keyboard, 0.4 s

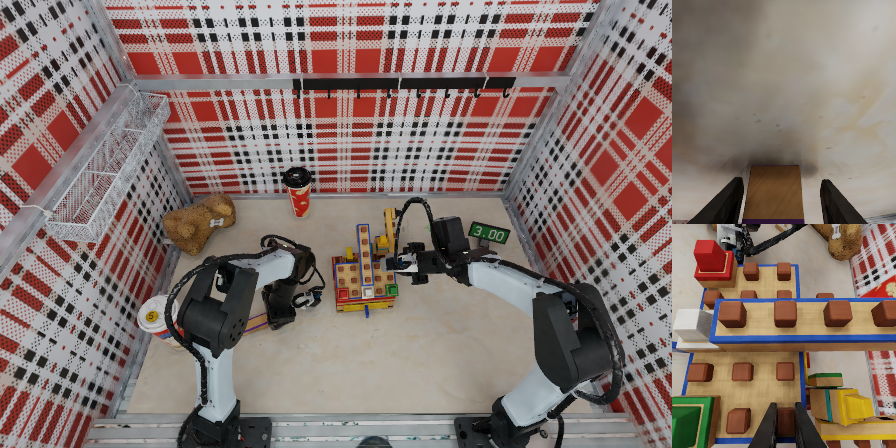R 137 758 490, -75 59 30, -7 -52 85, 13. L -176 880 400, -31 94 -13, 32 -2 -95, 53. Camera 899, 0 77 64, 100 1 0

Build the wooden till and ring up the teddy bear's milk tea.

R> x13 L> d7 f3 w2 k1 j1
